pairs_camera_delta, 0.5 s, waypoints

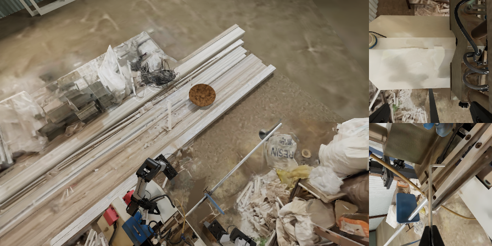R -179 619 1260, 69 65 30, -64 36 68, 4. L 79 834 891, -37 63 69, -66 -70 29, 95. Camera 1524, 0 -42 -91

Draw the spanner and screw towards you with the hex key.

R: position x=+35 y=+30 z=-18 rotation rx=+5.2 ry=+20.2 rz=+9.9 grip=-4 | L: position x=+0 y=+0 z=+0
